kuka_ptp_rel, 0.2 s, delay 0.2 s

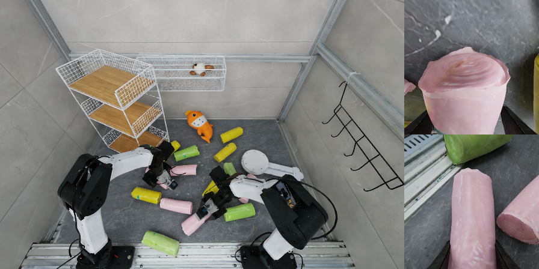R joints 35 96 42 -31 -44 -93, 145 -61 34, -34 61 -72, 80 59 12, 42. L joints -29 113 72 -49 -10 97, 319 161 24, 9 14 -99, -81 58 1, 75. Camera -47 -54 801, 64 0 -77, 0 -100 0

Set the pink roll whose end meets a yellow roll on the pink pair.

R: PTP_REL {A1 5.10, A2 -4.93, A3 -5.70, A4 10.09, A5 5.33, A6 15.32}
R: GRIP(37.1)
L: GRIP(60.7)
